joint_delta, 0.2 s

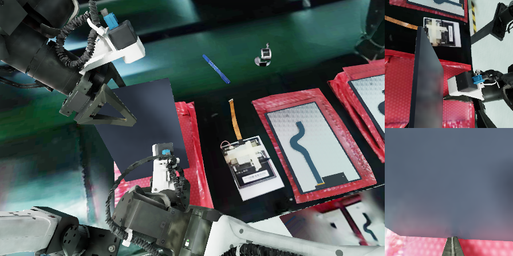R joints 82 111 64 0 32 55, 156 148 72, 60 50 -62, 37 -86 -35, 0. L joints -7 82 85 -90 42 52, 220 169 255, -4 -67 -74, -86 -36 37, 52. Camera 40 2 564, 45 15 -88, 17 -98 -8

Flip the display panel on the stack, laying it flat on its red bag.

R495506502482488498500 L493475496538474481499
